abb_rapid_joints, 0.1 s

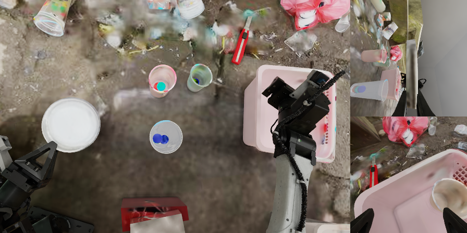R joints -2 124 110 -22 9 8, 614 -271 195, 80 -17 -57, -22 -97 -2, 93. L joints 49 28 20 8 64 -91, 236 270 262, 96 -27 0, 1 1 100, 14. Camera 279 99 856, 20 -11 -98, 32 -93 17
T_ROB_R: MoveAbsJ [-1.7,123.5,110.3,-22.0,8.6,7.7], vmax, fine, tool0;
T_ROB_R: g_MoveTo 93.3;
T_ROB_L: MoveAbsJ [48.7,28.0,20.1,7.7,64.5,-90.5], vmax, fine, tool0;
T_ROB_L: g_MoveTo 13.6;

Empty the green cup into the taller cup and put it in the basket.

T_ROB_R: MoveAbsJ [1.3,119.0,105.4,-17.0,2.9,2.7], vmax, fine, tool0;
T_ROB_R: g_MoveTo 94.0;
T_ROB_L: g_MoveTo 12.3;
